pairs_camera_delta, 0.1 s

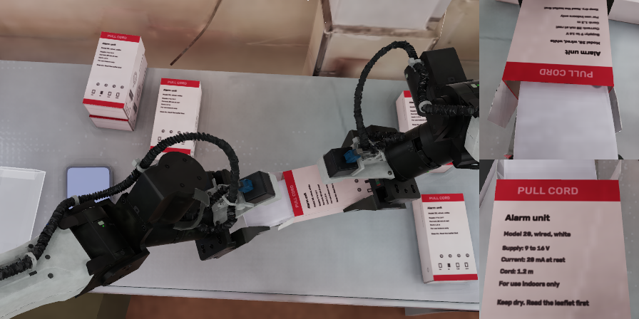R 150 37 714, -61 39 69, -22 -92 32, 65. L 21 71 699, 77 -2 64, 29 91 -31, 54. Camera 801, 0 -32 -95

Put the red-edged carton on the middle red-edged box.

R: position x=-1 y=-2 z=+0 rotation rx=+0.2 ry=-0.3 rz=+0.4 grip=-3 | L: position x=+10 y=-1 z=+3 rotation rx=+0.1 ry=+1.9 rz=+5.2 grip=-4
